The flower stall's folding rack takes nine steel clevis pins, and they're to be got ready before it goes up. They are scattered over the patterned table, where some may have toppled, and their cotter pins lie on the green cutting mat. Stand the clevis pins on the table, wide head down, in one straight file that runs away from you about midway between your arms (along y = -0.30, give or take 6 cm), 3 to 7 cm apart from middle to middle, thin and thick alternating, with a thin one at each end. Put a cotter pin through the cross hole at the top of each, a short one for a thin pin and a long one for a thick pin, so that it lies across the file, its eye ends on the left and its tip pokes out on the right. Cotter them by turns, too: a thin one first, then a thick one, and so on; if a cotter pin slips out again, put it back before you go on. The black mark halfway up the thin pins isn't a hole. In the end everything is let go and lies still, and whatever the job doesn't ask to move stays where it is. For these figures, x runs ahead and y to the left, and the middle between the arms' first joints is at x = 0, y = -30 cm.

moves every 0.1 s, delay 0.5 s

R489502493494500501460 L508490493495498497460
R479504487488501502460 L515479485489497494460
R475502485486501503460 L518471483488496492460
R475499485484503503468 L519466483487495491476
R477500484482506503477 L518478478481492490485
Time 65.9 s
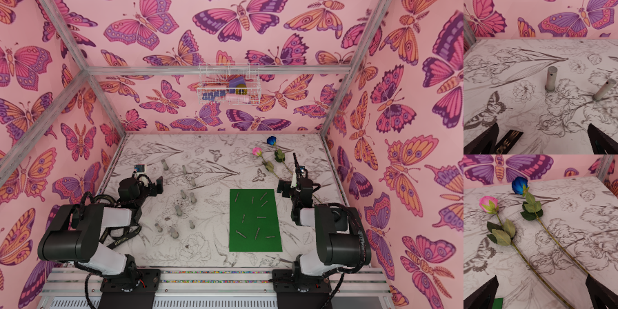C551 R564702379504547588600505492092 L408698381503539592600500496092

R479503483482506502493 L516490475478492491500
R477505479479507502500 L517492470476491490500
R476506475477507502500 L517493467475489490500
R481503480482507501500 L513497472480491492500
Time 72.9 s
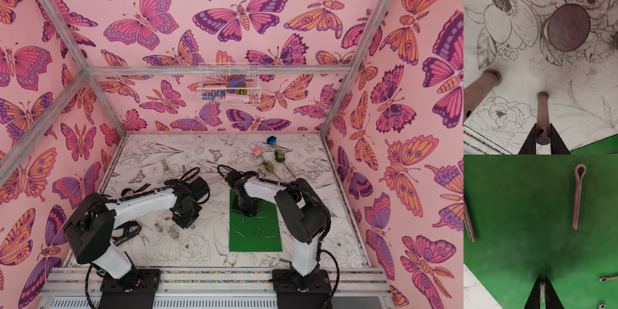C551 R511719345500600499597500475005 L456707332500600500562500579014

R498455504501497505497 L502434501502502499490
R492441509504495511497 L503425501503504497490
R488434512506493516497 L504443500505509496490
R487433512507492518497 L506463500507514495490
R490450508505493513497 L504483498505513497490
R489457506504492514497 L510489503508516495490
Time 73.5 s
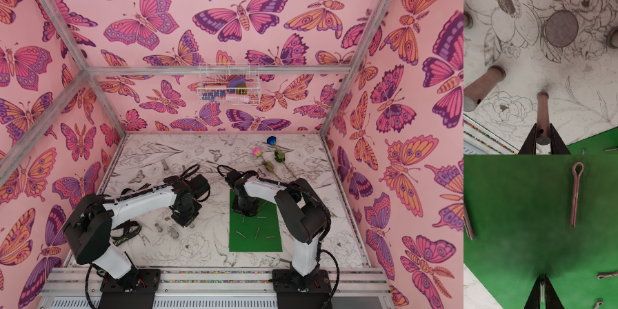C551 R511717345501600497597499476005 L458698333501600501562498579014

R488460506505492515497 L516491509512518492490
R486458510507491518497 L522491513516521489490
R483455514510491521497 L525492516518522488490
R480457516512490522497 L528492519520522488490
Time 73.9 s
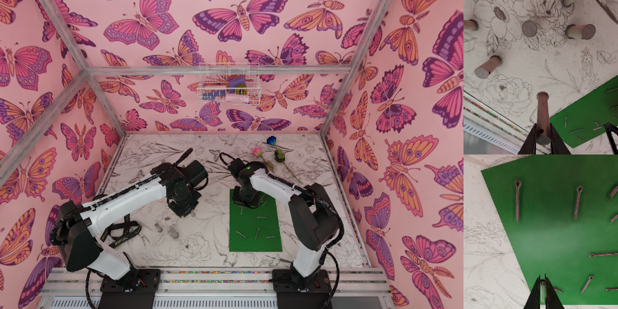C551 R508702349487599502597514482005 L459684335507600507567490573014

R478459517513490523497 L530492521522522488490
R478461518514490523497 L531490521523522488490
R478462517514490523497 L532488522525522488490
R479463516514490523497 L533485524526521488490
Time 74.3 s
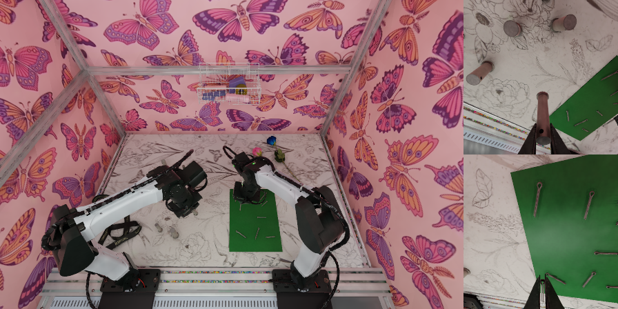C551 R506697350475597502596525488005 L462684336514598514577480560014

R479464514514490523497 L534484525527521488490
R480463514515490523497 L535482525528520489490
R479460515516491523497 L535480525529520489490
R479456515517491524497 L536478525531520489490
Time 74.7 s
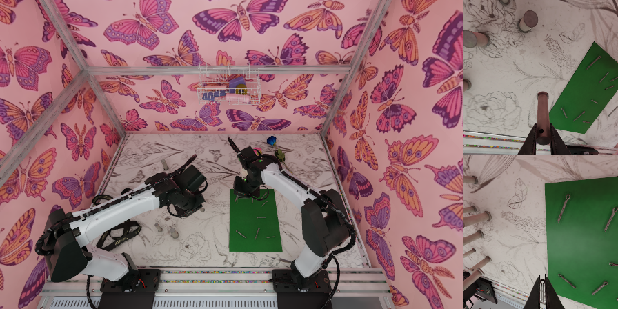C551 R502691355458591506591542497005 L467686338524594524585467540014

R479453515518491524497 L536476526532519488490
R480451514518491523497 L535475526532518488490
R482451513517492521497 L534472525530516489490
R484454511516493519497 L531470523528513489490
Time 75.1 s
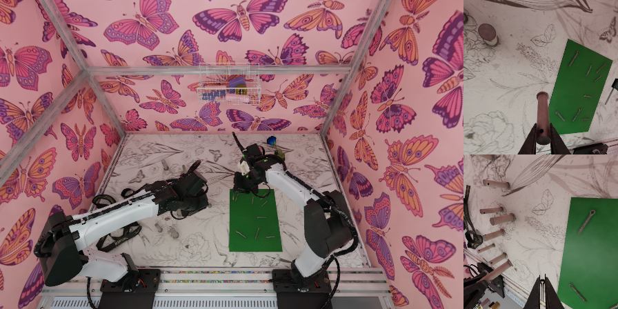C551 R498688358443582509582557507005 L473687342534587535589458517014

R485462506514494516497 L527469519522509489490
R485469501512495513497 L521472515517506491490
R485472499511496511497 L517475512512504492490
R486473499510497510497 L515477510510503492490
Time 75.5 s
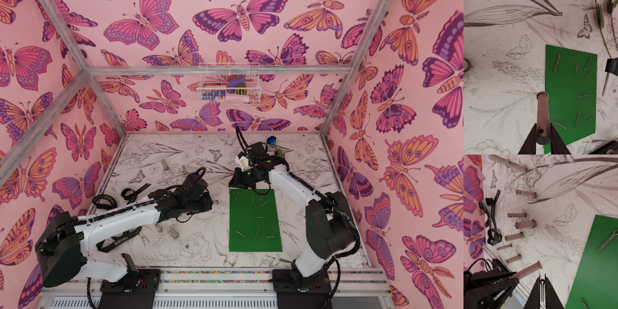C551 R494682362430570513571568517005 L478689346544578544588454494014

R485472499510498509497 L514478509509502492490
R485472498509498509497 L514479509509502492490
R486472499509498509497 L512481508508502493490
R489472500509499508497 L510484506506501494490
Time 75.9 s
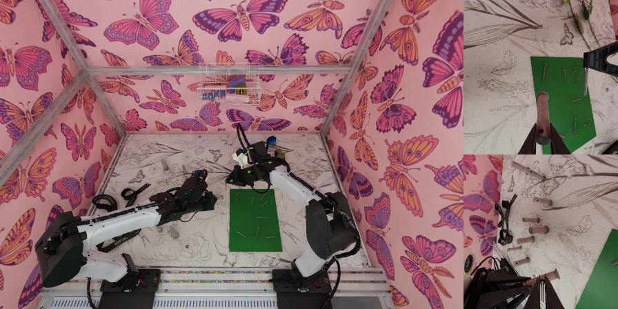C551 R491680363424563514565573523005 L482687348549572550586453483014

R492471501508499508497 L507487505505501496490
R494471501508499507497 L504491503503500497490
R495471501507499507497 L502494502
R495472501507499506497 L501496501
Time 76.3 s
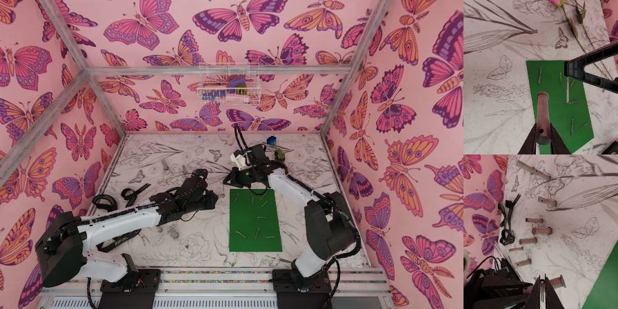C551 R489681362422561515563574525005 L483685349552568552585451480014

R495472500507499506497 L500497500
R495475500506499506497 L500498500
R496483500504499504497
R497492501
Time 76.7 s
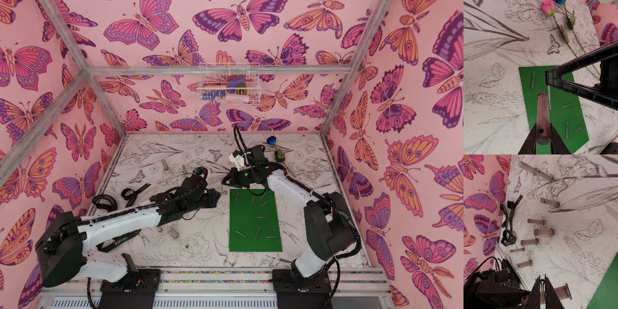C551 R488680363421560516562574526005 L485682350554564554583449477014

R498498501
R499499502
R499499502
R499499502
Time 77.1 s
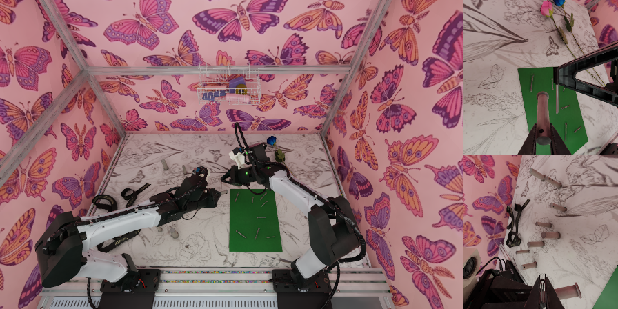C551 R487674362418555519558576531005 L485682350554564554583449477014

R500500502
hold
R500502501
R500502501
R500503501
R500503500
